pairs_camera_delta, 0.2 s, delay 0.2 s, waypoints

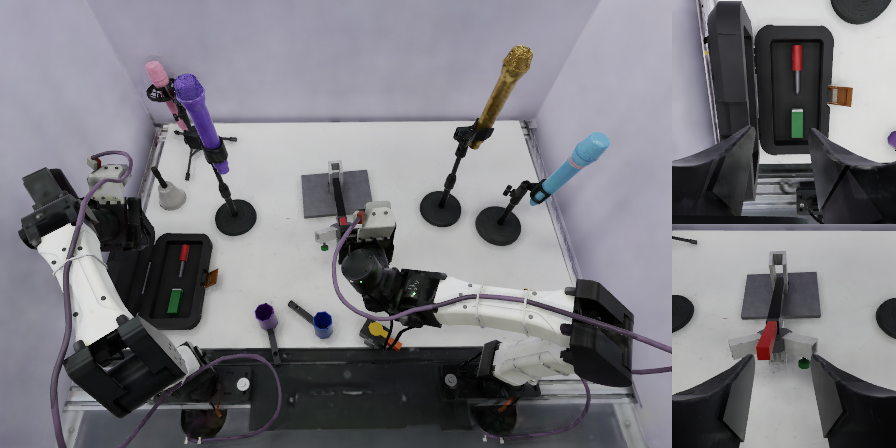R 47 19 837, -14 -70 70, 99 -8 11, 51. L -415 31 832, 3 -6 100, 100 -2 -3, 51. Camera 948, -1 -51 -86

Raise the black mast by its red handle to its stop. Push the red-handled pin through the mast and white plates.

R: position x=-20 y=+33 z=+38 rotation rx=+5.7 ry=+3.6 rz=+0.0 grip=-1 | L: position x=+42 y=+46 z=-8 rotation rx=-2.8 ry=-2.6 rz=-3.3 grip=+1
